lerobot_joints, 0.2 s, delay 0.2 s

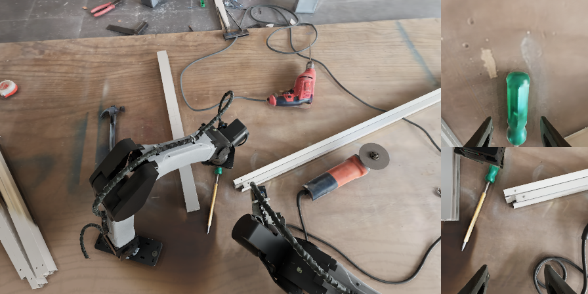R joints 71 77 57 -45 23 40, 163 -41 155, 50 24 -83, 43 -90 0, 59. L joints -34 112 76 -44 -7 -40, 339 113 39, 20 2 -98, 13 -99 0, 52. Camera 47 28 814, 40 11 -91, 26 -96 0
{"right_j1.pos": 71.0, "right_j2.pos": 77.1, "right_j3.pos": 57.1, "right_j4.pos": -45.2, "right_j5.pos": 23.1, "right_j6.pos": 40.1, "right_grip.pos": 64, "left_j1.pos": -33.5, "left_j2.pos": 112.4, "left_j3.pos": 75.9, "left_j4.pos": -44.4, "left_j5.pos": -7.5, "left_j6.pos": -40.2, "left_grip.pos": 56}

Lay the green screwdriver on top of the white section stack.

{"right_j1.pos": 71.0, "right_j2.pos": 77.1, "right_j3.pos": 57.1, "right_j4.pos": -45.2, "right_j5.pos": 22.9, "right_j6.pos": 40.1, "right_grip.pos": 65, "left_j1.pos": -33.6, "left_j2.pos": 115.3, "left_j3.pos": 75.4, "left_j4.pos": -42.4, "left_j5.pos": -7.6, "left_j6.pos": -40.3, "left_grip.pos": 56}
